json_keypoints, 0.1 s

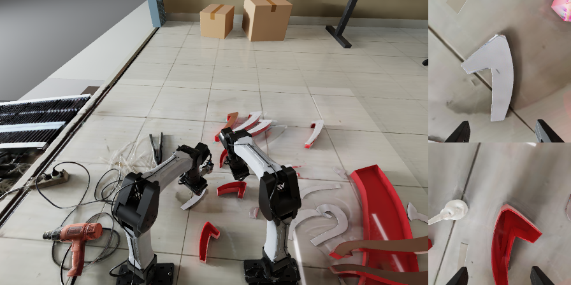R 348 -139 128, 7 -18 -98, -97 -26 -2, 57. L 300 58 84, 0 -1 -100, -69 -72 0, 59. Camera -119 -8 854, 67 -3 -74, -4 -100 1
{"right": {"points": [339.5, -117.4, 245.6, 385.1, -129.2, 128.7, 310.6, -149.4, 127.1]}, "left": {"points": [300.4, 58.8, 203.9, 273.2, 29.8, 84.1, 327.6, 86.4, 83.7]}}

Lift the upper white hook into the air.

{"right": {"points": [341.5, -112.2, 240.4, 384.3, -132.0, 123.6, 309.8, -148.0, 123.9]}, "left": {"points": [302.2, 54.7, 197.9, 274.1, 27.3, 77.9, 329.3, 82.8, 77.9]}}
